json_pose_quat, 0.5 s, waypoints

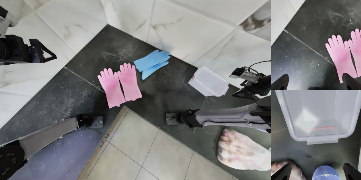R 154 -600 164, -4 -8 -100, 65 -76 3, 91. L 272 357 318, 47 0 -88, 3 -100 2, 92. Camera 55 5 566, 28 -3 -96, -4 -100 2
{"right": {"position": [0.154, -0.600, 0.164], "rotation": [0.030, 0.938, 0.345, -0.032], "gripper": 0.091}, "left": {"position": [0.272, 0.357, 0.318], "rotation": [0.005, 0.969, 0.018, 0.245], "gripper": 0.092}}

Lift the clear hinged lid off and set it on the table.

{"right": {"position": [0.157, -0.609, 0.139], "rotation": [-0.004, 0.932, 0.364, -0.002], "gripper": 0.092}}
